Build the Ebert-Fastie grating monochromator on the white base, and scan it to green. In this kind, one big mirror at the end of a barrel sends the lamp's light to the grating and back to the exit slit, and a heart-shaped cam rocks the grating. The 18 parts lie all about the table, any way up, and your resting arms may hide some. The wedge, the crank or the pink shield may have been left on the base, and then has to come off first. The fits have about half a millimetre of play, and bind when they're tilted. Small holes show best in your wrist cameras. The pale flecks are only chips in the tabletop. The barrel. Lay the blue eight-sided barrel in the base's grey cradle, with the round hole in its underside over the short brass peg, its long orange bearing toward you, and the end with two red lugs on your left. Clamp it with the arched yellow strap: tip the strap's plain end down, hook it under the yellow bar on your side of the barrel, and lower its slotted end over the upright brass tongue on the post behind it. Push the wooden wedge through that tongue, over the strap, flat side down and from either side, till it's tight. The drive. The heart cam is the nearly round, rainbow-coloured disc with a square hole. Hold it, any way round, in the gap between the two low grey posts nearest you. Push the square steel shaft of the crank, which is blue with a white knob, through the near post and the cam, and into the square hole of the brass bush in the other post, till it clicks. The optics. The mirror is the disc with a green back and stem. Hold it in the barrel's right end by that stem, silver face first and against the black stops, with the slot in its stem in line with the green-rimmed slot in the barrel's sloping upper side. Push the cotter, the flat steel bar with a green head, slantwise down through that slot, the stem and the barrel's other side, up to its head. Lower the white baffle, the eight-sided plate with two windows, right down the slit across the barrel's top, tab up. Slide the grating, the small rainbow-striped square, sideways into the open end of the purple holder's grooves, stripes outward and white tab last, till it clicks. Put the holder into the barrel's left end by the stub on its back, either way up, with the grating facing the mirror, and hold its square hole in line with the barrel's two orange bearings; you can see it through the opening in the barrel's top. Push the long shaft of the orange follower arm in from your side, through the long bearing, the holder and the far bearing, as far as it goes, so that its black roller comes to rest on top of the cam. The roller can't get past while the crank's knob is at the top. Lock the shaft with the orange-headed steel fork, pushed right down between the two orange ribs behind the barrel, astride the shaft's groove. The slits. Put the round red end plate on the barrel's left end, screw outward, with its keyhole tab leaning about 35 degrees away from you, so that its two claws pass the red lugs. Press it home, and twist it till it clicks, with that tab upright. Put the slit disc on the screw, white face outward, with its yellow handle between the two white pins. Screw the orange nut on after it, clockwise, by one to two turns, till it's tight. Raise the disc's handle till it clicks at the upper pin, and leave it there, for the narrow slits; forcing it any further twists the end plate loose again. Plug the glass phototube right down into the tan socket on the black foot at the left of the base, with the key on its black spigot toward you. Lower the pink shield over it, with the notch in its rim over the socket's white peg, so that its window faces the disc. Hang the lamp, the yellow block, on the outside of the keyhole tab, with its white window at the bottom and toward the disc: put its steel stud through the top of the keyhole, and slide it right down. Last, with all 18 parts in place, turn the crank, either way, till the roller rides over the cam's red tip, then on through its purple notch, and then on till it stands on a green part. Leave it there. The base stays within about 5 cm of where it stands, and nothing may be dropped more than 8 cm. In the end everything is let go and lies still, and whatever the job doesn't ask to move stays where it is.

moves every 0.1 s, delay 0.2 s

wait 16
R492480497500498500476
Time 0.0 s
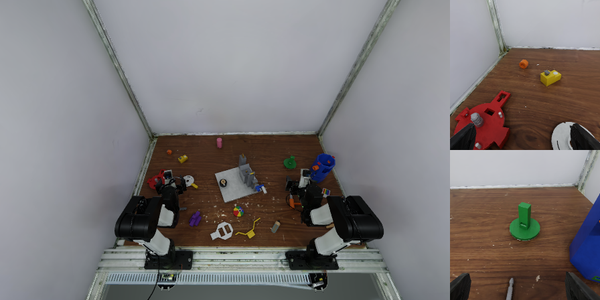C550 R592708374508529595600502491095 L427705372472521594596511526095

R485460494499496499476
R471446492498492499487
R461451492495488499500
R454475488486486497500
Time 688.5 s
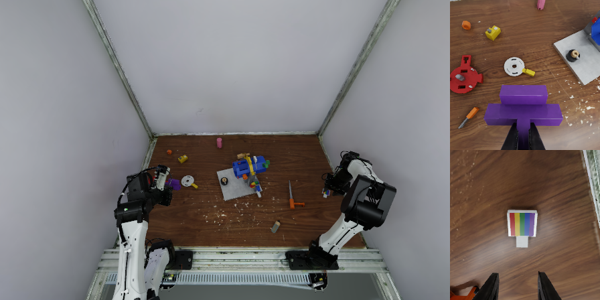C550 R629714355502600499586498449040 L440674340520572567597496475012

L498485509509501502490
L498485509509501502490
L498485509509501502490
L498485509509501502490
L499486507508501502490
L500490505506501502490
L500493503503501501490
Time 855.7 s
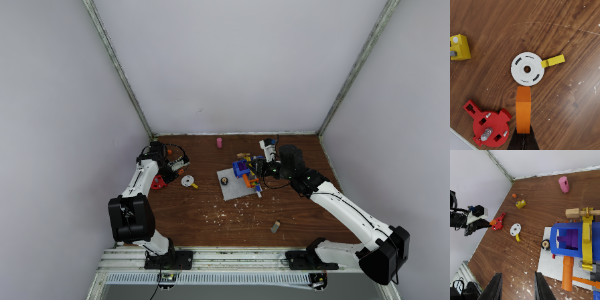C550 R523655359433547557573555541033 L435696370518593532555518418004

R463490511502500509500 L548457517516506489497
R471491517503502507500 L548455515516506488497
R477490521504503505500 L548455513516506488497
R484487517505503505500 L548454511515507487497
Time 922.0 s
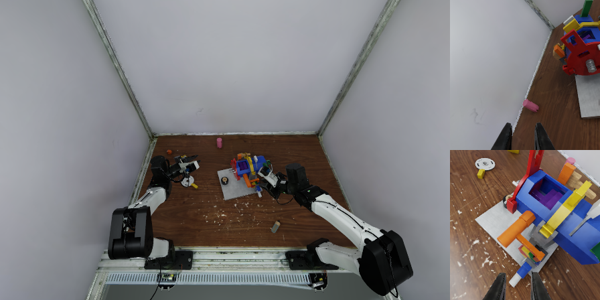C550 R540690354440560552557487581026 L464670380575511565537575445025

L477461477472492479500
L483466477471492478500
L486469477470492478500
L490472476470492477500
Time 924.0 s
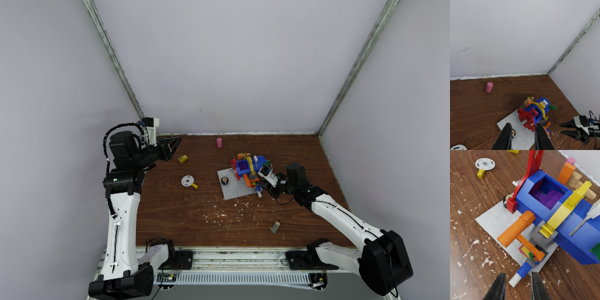C550 R540690354440560552557487581026 L457622363557524579579456457025

L500515495473486485500
L499518496473486486500
L500520496473485487500
L499524497473485488500
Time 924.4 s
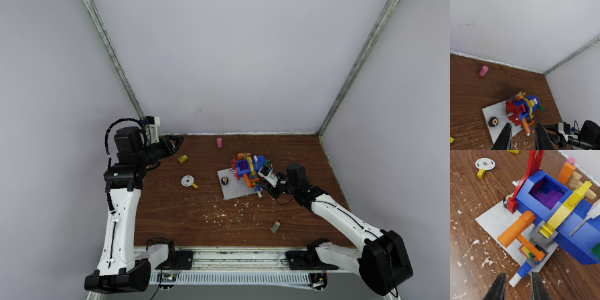C550 R540690354440560552557487581026 L459623363553534578574437477025

L500526498472484490500
L499530499472483491500
L499532500472483493500
L498537499473482495500
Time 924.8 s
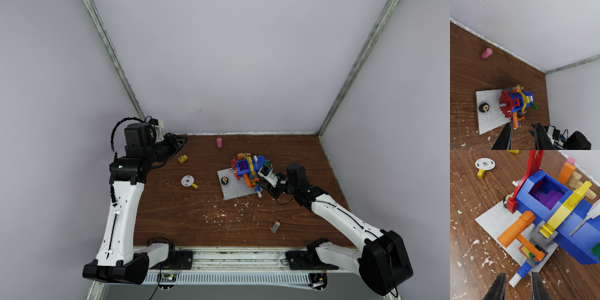C550 R540690354440560552557487581026 L462627365549546574568426501025

L499539499473481497500
L499543499473481500500
L498545500473481503500
L496549500475481506500
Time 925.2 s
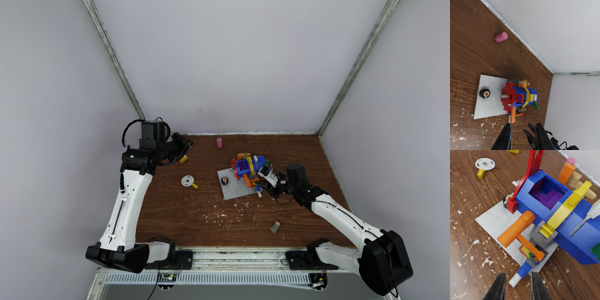C550 R540690354440560552557487581026 L466636368542561568562426528025

L494551498476482508500
L491540494481485507500
L489541493482486509500
L490544493483487511500
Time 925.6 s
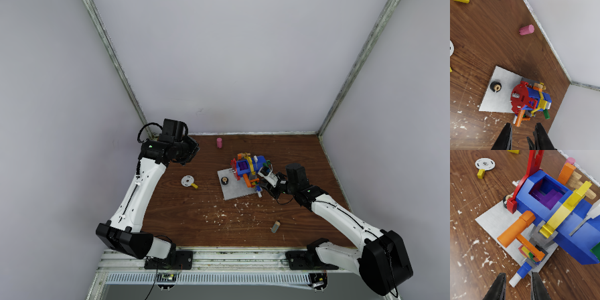C550 R540690354440560552557487581026 L470649371530576558559437551025

L491544492483489512500
L490550491482490514500
L486553489482490515500
L485553488482491515500
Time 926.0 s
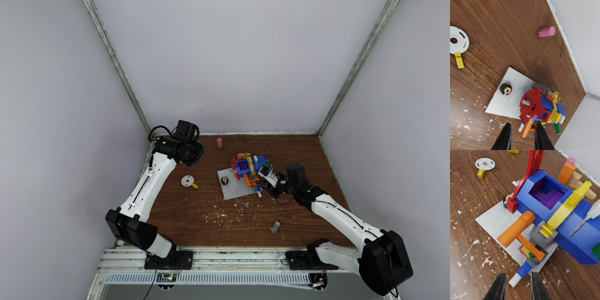C550 R540690354440560552557487581026 L472659373519584551558448563025

L484554486483492516500
L482554486483493517500
L481554485484494517500
L479552485485495517500
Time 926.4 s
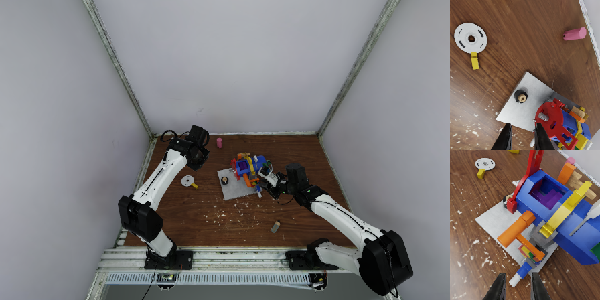C550 R540690354440560552557487581026 L473674374506591541559463572025

L477551484485496516500
L476550484486497516500
L479536486489497512500
L478535484489498511500
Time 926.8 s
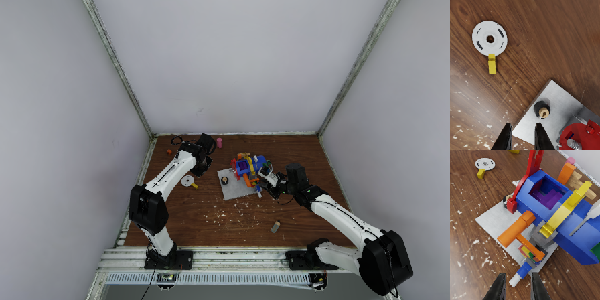C550 R540690354440560552557487581026 L471689372493595530560480577025

L477532483489498510500
L475535481488499510500
L475534481488499510500
L477526483489499509500
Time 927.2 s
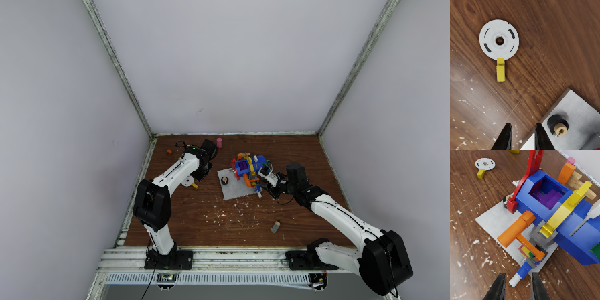C550 R540690354440560552557487581026 L469699371487596525561488579025

L479521486491499507500
L479518488492499506500
L478517486492499506500
L478516486492500506500
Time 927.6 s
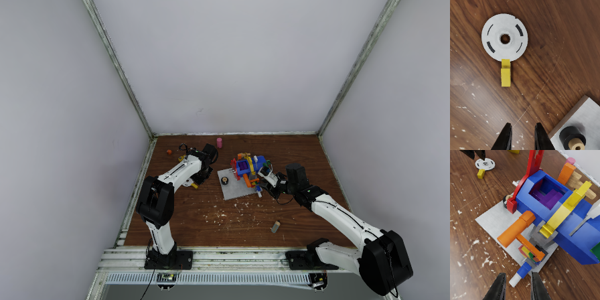C550 R540690354440560552557487581026 L468706370484596521561493579025

L479515486492500506500
L480515486492500506500
L480516486492499506500
L480514485492499506500
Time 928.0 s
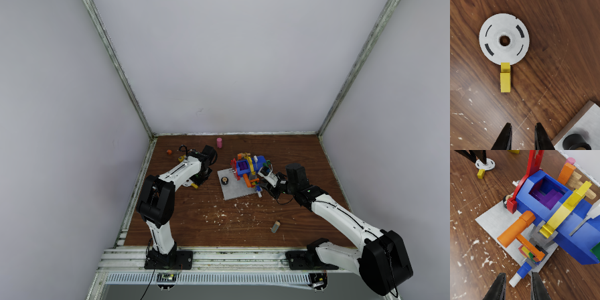C550 R540690354440560552557487581026 L467710371484596521561493579025

L480511484492499506500
L480508484492499506500
L480507484492500506500
L480507483492500506500
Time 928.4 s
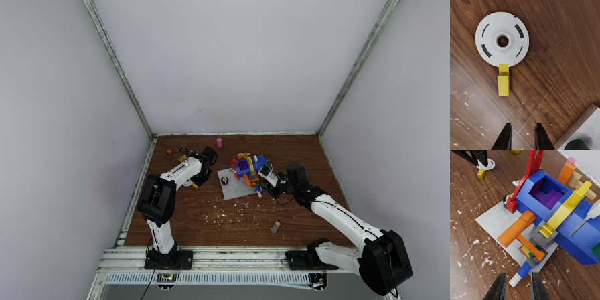C550 R540690354440560552557487581026 L466712372484596521561493579025

L480507483491499506500
L480506482491499506500
L480506483491499506500
L480506483492499506500
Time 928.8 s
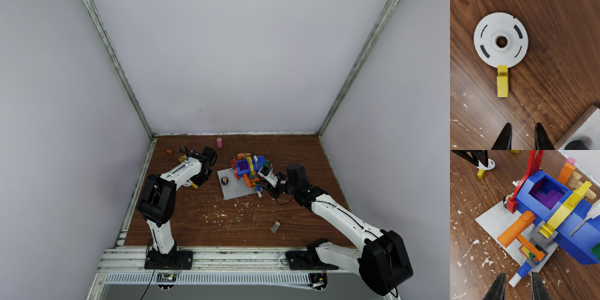C550 R540690354440560552557487581026 L466712372484596522561493579025

L481506483492499506500
L481506482491499506500
L481506482491499506500
L480506482491499506500
L481506482491499506500
L481506483491499506500
L481505483491499506500
L481505483492499506500
L481505483492499505500
L481505483492499505500
L481505483492499506500
L481505482491499506500
L481505482491499506500
L481505482491499506500
L481505483492499505500
L482505483492499505500
L483505483492500505500
L485504483492500505500
L486504483492500505500
L486503483493500505500
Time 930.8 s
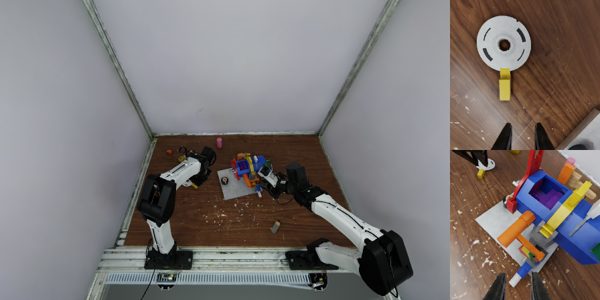C550 R540690354440560552557487581026 L465713372483596521560493579025

L486504483492500505500
L486504483492500505500
L486503484493500505500
L486503483492500505500
L486504483492500505500
L487504483492500504500
L487504484493500504500
L487504484493500504500
L500500500500500500500
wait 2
L496501495
L496501494497500501500
L498501498499500501500
L500500499500500500500
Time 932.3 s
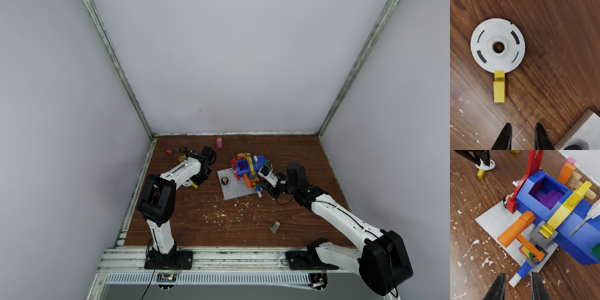C550 R540690354440560552557487581026 L466712374484596524560491579025

hold
L498501496
L498501494
L497501494497500501500
